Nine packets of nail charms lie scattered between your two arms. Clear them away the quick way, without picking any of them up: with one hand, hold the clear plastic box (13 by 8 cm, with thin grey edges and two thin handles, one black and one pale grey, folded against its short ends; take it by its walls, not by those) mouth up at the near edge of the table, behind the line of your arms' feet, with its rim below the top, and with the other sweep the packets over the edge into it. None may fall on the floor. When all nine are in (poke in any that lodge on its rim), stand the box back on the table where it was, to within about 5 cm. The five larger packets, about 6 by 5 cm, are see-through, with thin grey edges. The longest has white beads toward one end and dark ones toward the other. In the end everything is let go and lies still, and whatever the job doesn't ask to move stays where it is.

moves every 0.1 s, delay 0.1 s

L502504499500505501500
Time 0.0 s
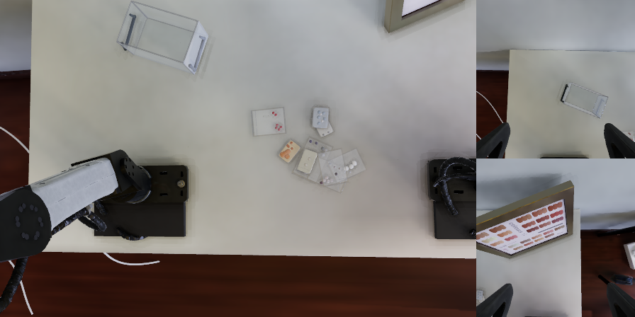C580 R589602321499588548600500502094 L411601317501587549600498503094

L503508499499509501500
L506516498499517502495
L510518497500524502495
L513521497501531502492
L516520496503536502495
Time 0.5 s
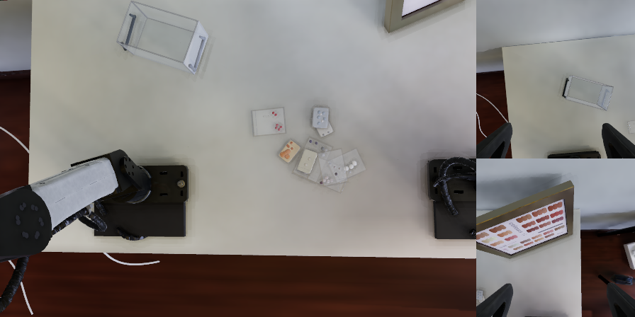C580 R589602321499588548600500502094 L411608316505590543599500489089

L517519496504539502493
L518519495504540502495
L519519496504540502492
L519521496504541501495
L518524496503541501493
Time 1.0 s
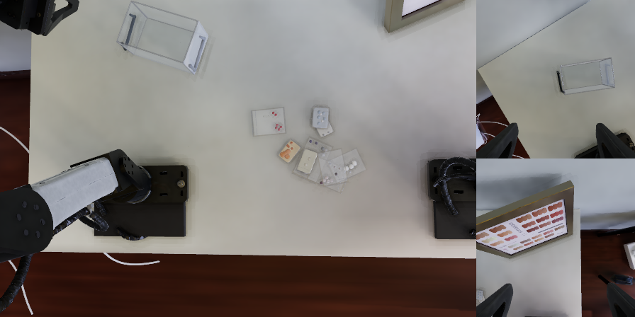C580 R589602321499588548600500502094 L415619314519592534585502448077

L518526496501541501495
L518528496500540501492
L518528495500540500495
L520528493499540500493
L520528493499541500495
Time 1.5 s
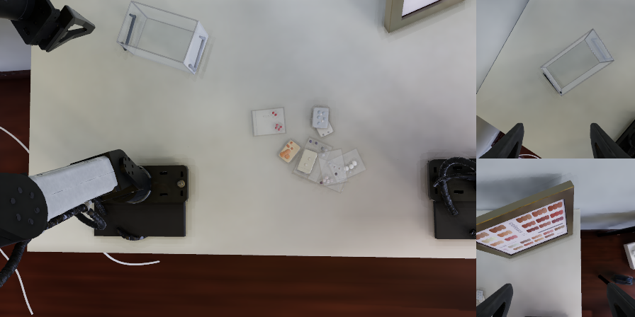C580 R589602321499588548600500502094 L419631313527594521553504415065

L520529492498540500492
L518530491498540500495
L516530489497539500493
L514530489497539501495
L512528489497536502493
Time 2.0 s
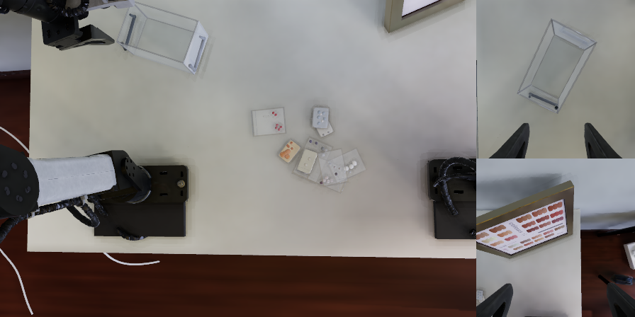C580 R589602321499588548600500502094 L424642312531595505507503400054

L511526488496534503500
L508521489496528502500
L506517489496522502500
L503511489496514501500
L503506489496509500500
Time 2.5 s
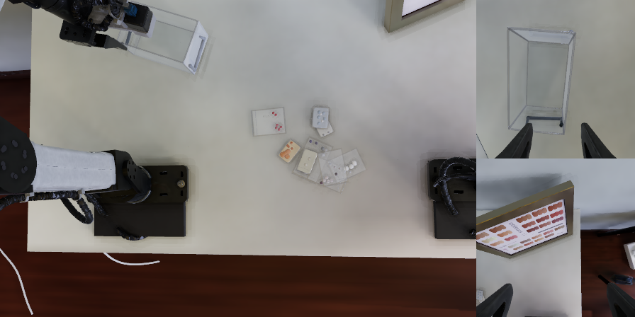C580 R589602321499588548600500502094 L428651312527596495472502404049

L502503489495505499500
L502503488494503499500
L503503488494502499500
L503503488494502499500
L503502488494502499500
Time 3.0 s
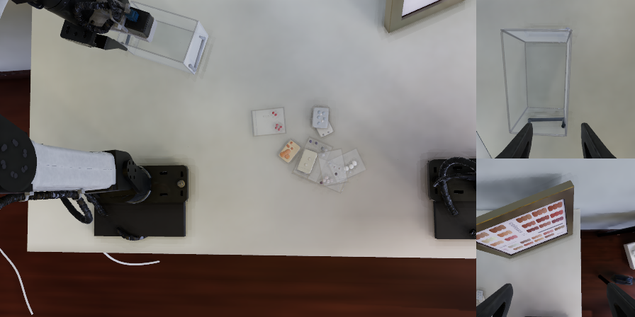C580 R589602321499588548600500502094 L428652312526596494468503405049

L502501489495501499500
L502500490495500499500
L501499492496500500500
L501499495
L501499497
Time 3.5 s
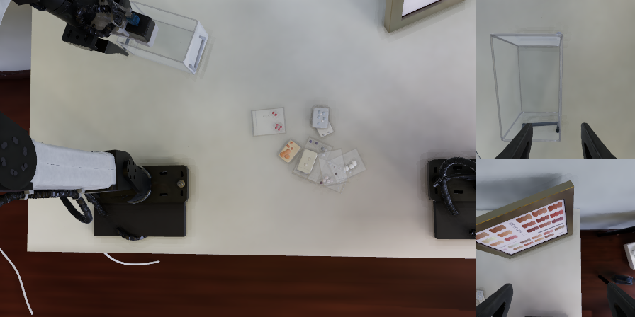C580 R589602321499588548600500502094 L428652309527596490466499406049

hold
hold
hold
hold
L501510500
L503521498
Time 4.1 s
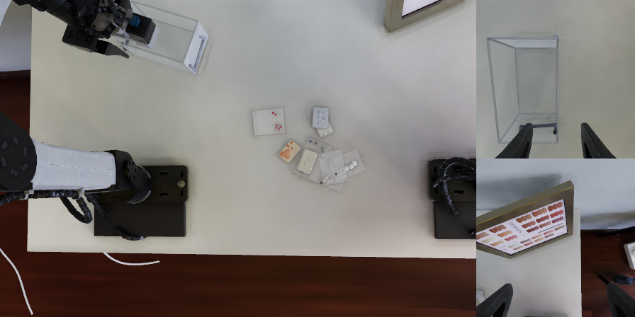C580 R589602321499588548600500502094 L429652308527596488466498406049

L504531498501500500493
L504533504504500500493
L502529512506499500500
L501524515507499500500
L500515517507499500460
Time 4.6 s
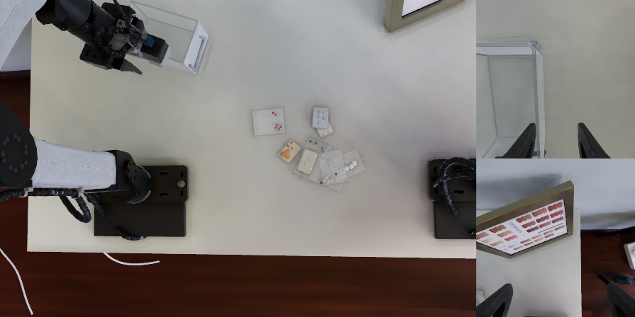C580 R589602321499588548600500502094 L430663303527595483464493407042

L500508515507499500460
L500503512506499500483
L500503509505499500500
L499504509505499500500
L499504510505499500500
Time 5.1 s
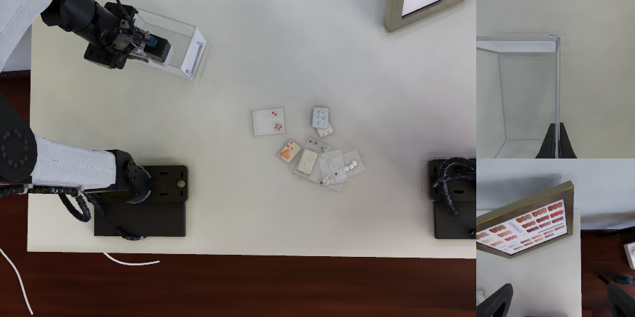C580 R589602321499588548600500502094 L430665305527595485464495407003

L500496509504499500498
L499489509505499500498
L499477509505499500498
L500464509504499500498
L500459507504499500498
L500458506504499500498
L500468503504499500498
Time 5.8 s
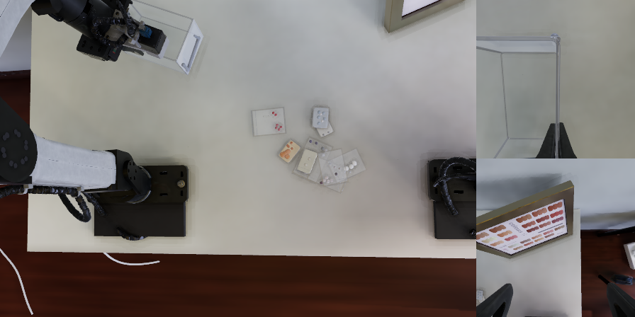C580 R589602321499588548600500502094 L430658307527595485464496407003

L500477501504499500498
L501484502504499500498
L501485504505499500498
L501486506506498500498
L500486506506498500498
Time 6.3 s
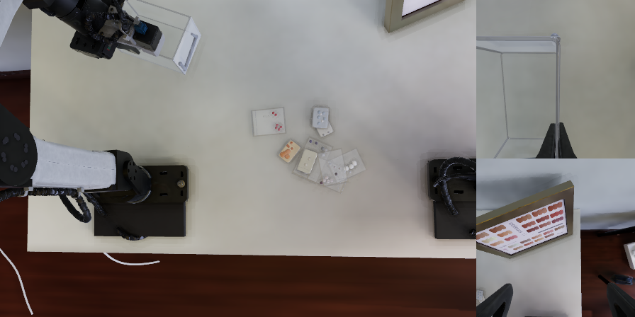C580 R589602321499588548600500502094 L430655306526595484464494407003

L500487507506499500498
L500491506504499500498
L500497503
hold
hold
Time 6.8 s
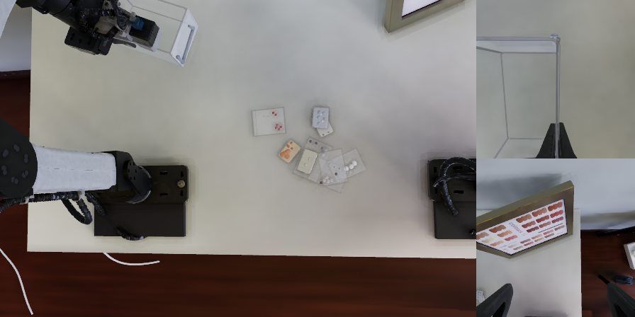C580 R589602321499588548600500502094 L430651307526596489465498406003

hold
L510501496
L520500491500498499498
L538500483500496499498
L550502476500494499498
L559505473500491498498
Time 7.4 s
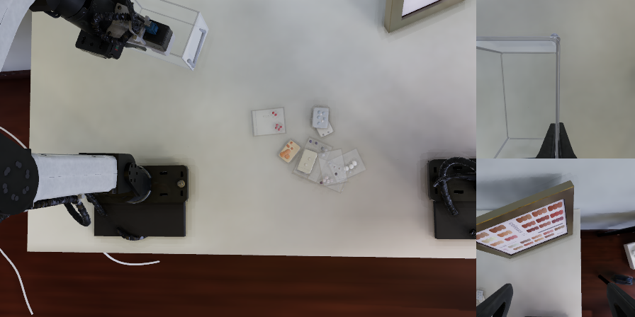C580 R589602321499588548600500502094 L437650304525596489465498406003

L562505476500488497498
L562505476501485496498
L562505475501484495498
L560505471501484495498
L559504469501483495498
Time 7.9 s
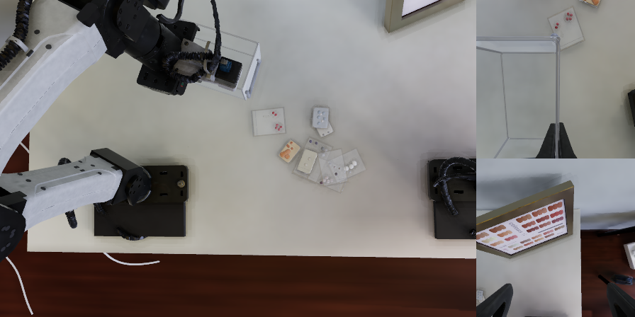C580 R589602321499588548600500502094 L461650289523597489468497405003

L556504466501483495498
L553504464502483496498
L549505462503483496498
L548504462504482495498
L544504459504482495498
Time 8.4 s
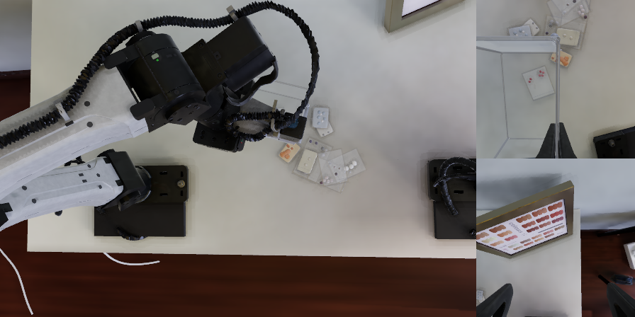C580 R589602321499588548600500502094 L480650268523597489476495403003

L543503458504482494498
R492502497501495501500 L539503455504483494498
R484503494503490501500 L538503453504483493498
R469506489505480502489 L535502450504484493498
R455504485510471503489 L535499447504485491498
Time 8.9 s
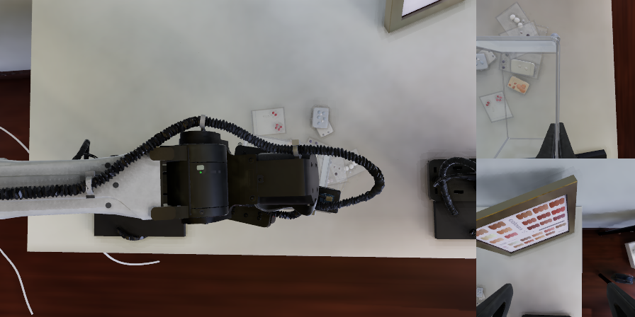C580 R587605320497589546600501505091 L489652244521598492484496401003

R447502484514465504486 L532496444503486490498
R444503484515462505491 L529496442502486489498
R444506487515461505487 L526497441502486489498
R444508488515460505491 L524498439501486490498
R443512487516461507486 L524498437501487490498
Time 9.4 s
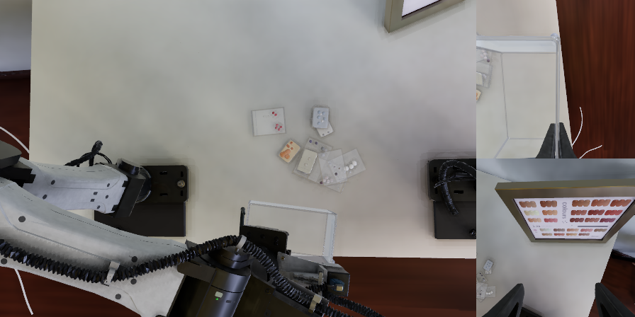C580 R569611312473584547590504544069 L491652218521598497489499401003

R442514485516462509490 L522498436501487490498
R441519483516466512485 L520506439501488491498
R439521483516469515489 L517515443501489492498
R441526484516471517484 L516534463502490493498
R443526486516473519489 L517548479502492492498
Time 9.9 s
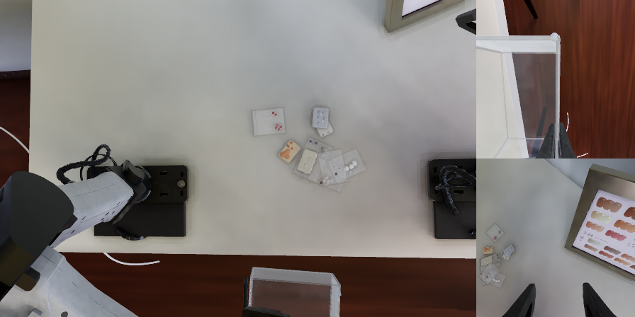C580 R549625302446576537563508577044 L492654192523597499495500400003

R445527488515475520484 L519557492501493491498
R445526488515475521489 L519564497500495491498
R445524489515476522484 L520567499500496491498
R445522489515476523489 L521566497499497490498
R445521489515476523487 L522552502498498490498
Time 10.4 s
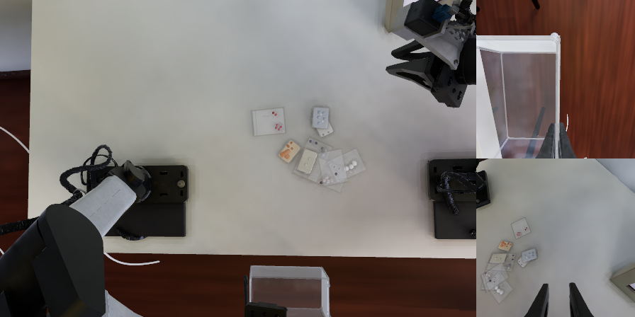C580 R530646292424562520533510594018 L491675190521598503500503400003

R445521489515476524492 L522539509498498489498
R453520493514480522490 L522522514498499489498
R461514497514484521494 L522513517499499490498
R472507504515490519500 L519508517500500491498
R478504508516493517500 L517504515500501491498
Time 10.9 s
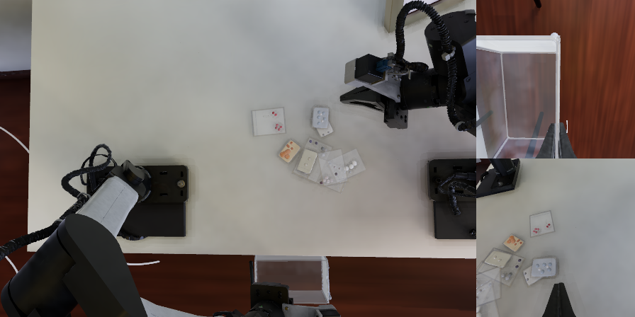C580 R516668284414551501508513599000 L492687195523597502503502400003

R485501507514496515500 L515501510500502492498
R488497505512496513500 L515498505499501492498
R489491504511496512500 L514498505500501492498
R490491503509496510500 L513498505500501492498
R493490500506496508500 L512498505500500493498
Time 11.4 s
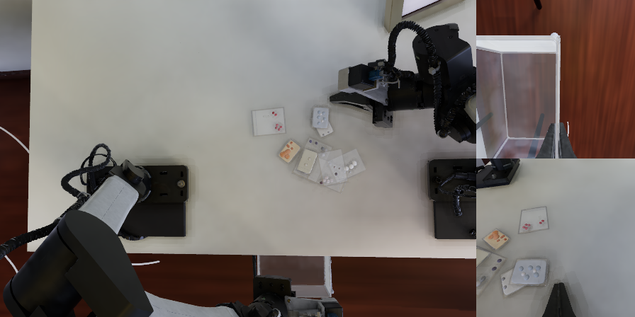C580 R513676286410544503506506600000 L493688197524597501502501400003

R495490497504497507500 L512498505500500493498
R496490496503497505500 L511499505501500494498
R497493494501497504500 L509499506502500495498
R497494494500497503500 L507500506503500496498
R498495494500497503500 L504500506503500497498
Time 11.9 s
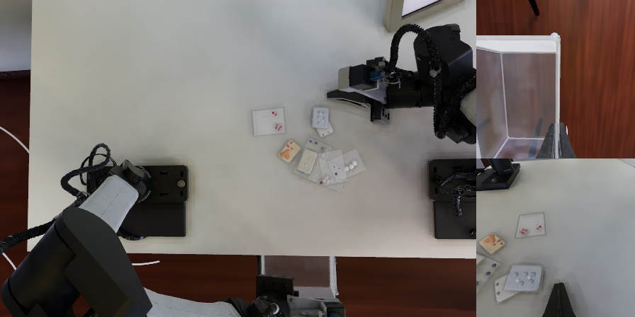C580 R512674287408540504505501600000 L495687196528596499501499400003

R498496494500497503500 L502500506503499498498
R499497496 L501500505
R499499497 L500500505
L499500505
L499501505
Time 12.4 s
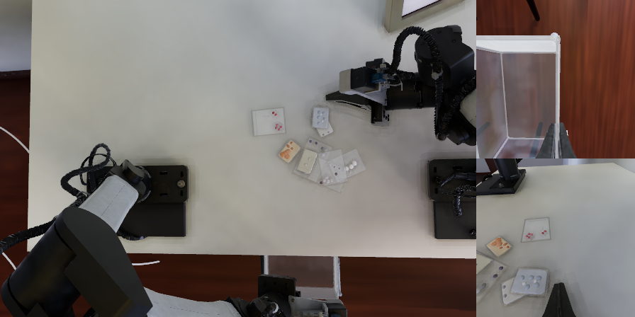C580 R511673286407537502503501600000 L497687196530595499501499400003

L499501505
L499501505
R501503500 L499501504
R501505500 L499501504
R501506501 L499501505
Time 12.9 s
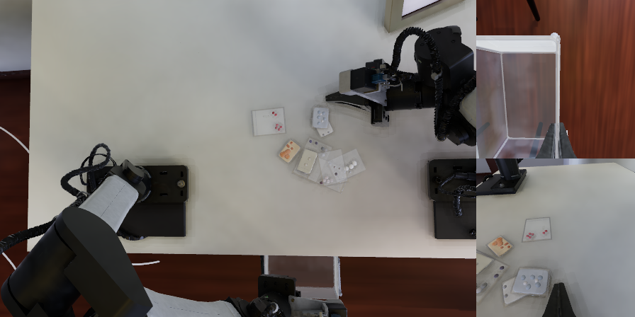C580 R511673286407537502502502600000 L497687196531595499501499400003

R500505501 L499501504
R499503502 L499501504
R499503503 L499501504
R500504503 L499501504
R500506503 L499501504
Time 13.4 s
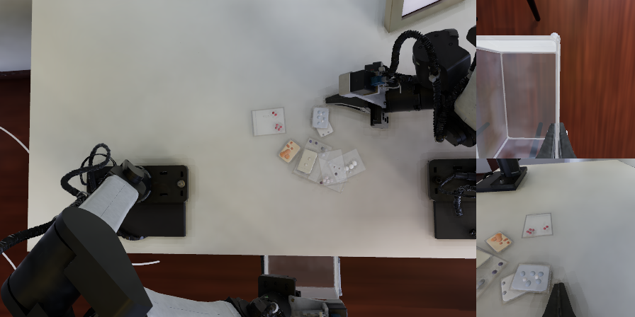C580 R511675285407537501502502600000 L497687196531595499501499400003

R501508503 L498501504
R500500500500500500500 L499501504
R500500500500500500500 L499501504
L499501504
L498501504
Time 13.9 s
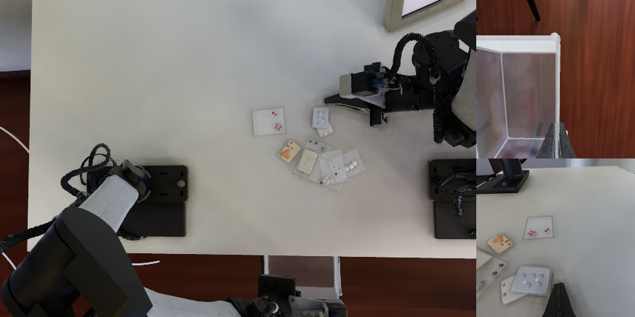C580 R511675285406534500500500600000 L497687196531595499501499400003

R498501493499497498500 L498501504
R495502485498495497500 L499501504
R492503477498492496500 L498501504
R492505473498491496500 L498501504
R492506474499492496500 L499501504
R492507474500493497500 L498501504
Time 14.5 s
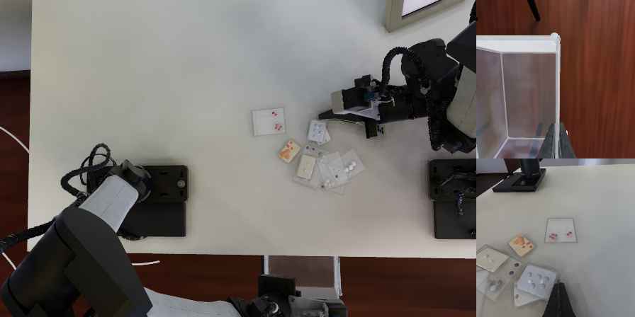C580 R508675277407535489489502599000 L497687196531595499501499400003

R492506475500494497500 L498501504
R491507477500495497500 L498501504
R490509479500496497500 L498501504
R489510480500497497500 L498501504
R488509480500497497500 L498501504
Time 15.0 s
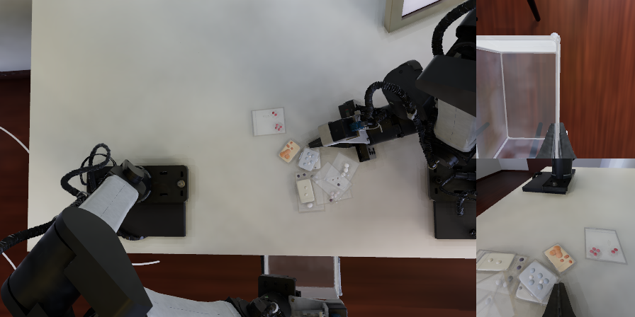C580 R503675264409534476474500597000 L497687196531595499502499400003

R488512479499497495500 L498501504
R488512479499498494500 L498501504
R488513480499498494500 L498501504
R488515483499500494500 L498501504
R489517487500501494500 L498501504
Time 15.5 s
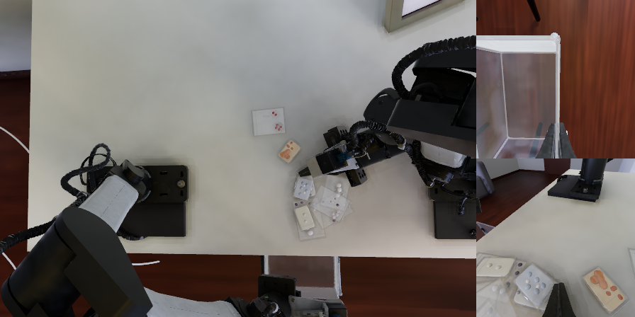C580 R499675251413534464462500592000 L497687196531595499502499400003

R491518491500502494500 L498501504
R495518498500504492500 L498501504
R497520499501504492500 L498501504
R498518498501504492500 L498501504
R498515496501503492500 L498501504
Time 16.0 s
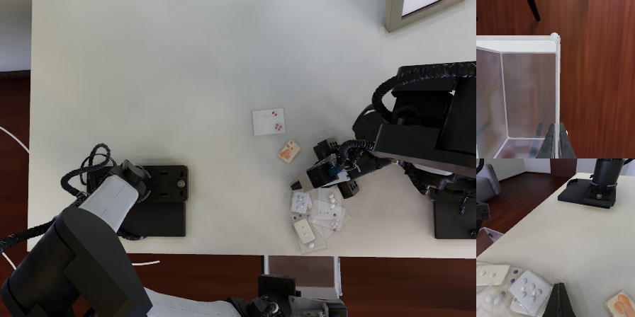C580 R496675246414532461459500591000 L497687196531595499502499400003

R499514496501503491500 L498501504
R495514494502503492500 L498501504
R496512494502503491500 L498501504
R497511499501504492500 L498501504
R498511505501505492500 L498501504
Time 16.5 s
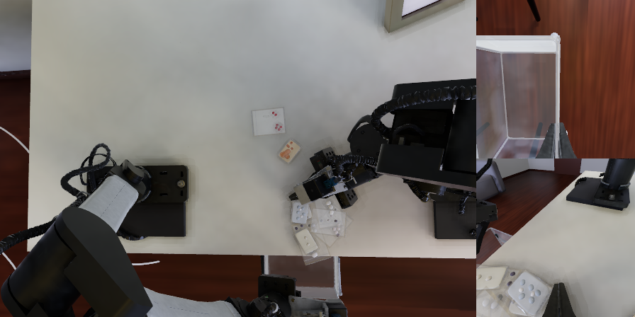C580 R495675242416534459456500590000 L497687196531595499502499400003

R498510507501505494500 L498501504
R498509506501505494500 L498501504
R498509506501504494500 L498501504
R500500500500500500500 L498501504
L498501504
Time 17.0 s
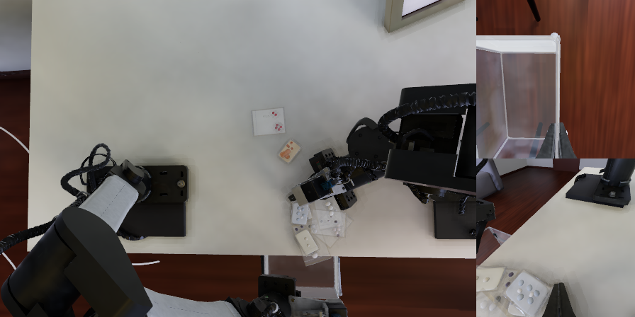C580 R495675242416536460457501590000 L497687196531595499502499400003

L498501504
L498501504
L498501504
L498501504
L498501504
L498501504
L498501504
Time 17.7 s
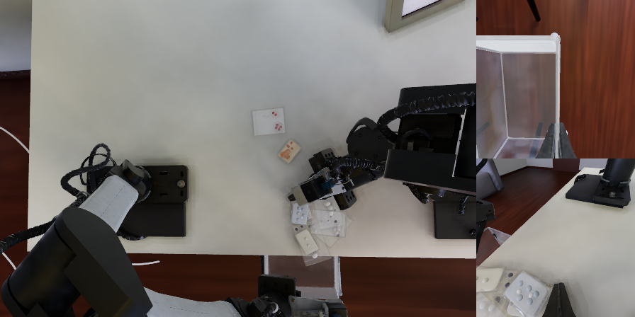C580 R495675242416536460457500590000 L497687196531595499502499400003

L498501504
L498501504
L498501504
L502501499
L507502493
L517503493
L526504493
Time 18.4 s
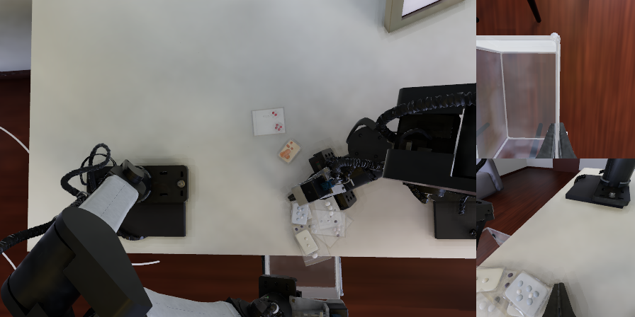C580 R495675242416535460457500590000 L498686197532595501502500400003

L526509494
L521511495499501504498
L510511500499501505498
L504511503499501505498
L500511503499501505498
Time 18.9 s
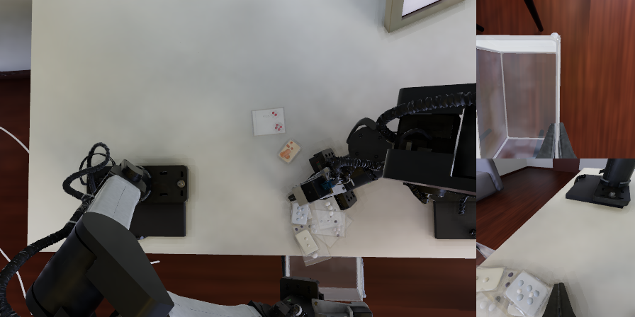C580 R495675242416536460457500590000 L507686197534594501502501400003

L499511503500501505498
L498511503501501504498
L498511503501501504498
L498511503501501504498
L498511503501501504498
L498511503501501504498
L498511503501501504498
R499501491500499498500 L498511503501501504498
R498501482500497497500 L498511503501501504498
R498502474500496497500 L498511503501501504498
R497501472501497497500 L498511503501501504498
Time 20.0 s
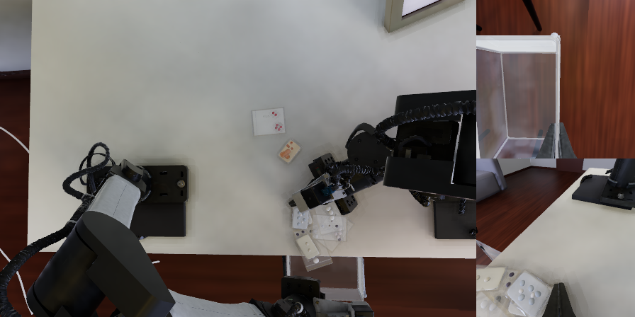C580 R495675238417536456453500589000 L507686197534594500502500400003

R497503474501499497500 L498511503501501504498
R497503475501500497500 L498511503501501504498
R497502477500500497500 L498511503501501504498
R496503477500500497500 L498511503501501504498
R495502487 L498511503501501504498
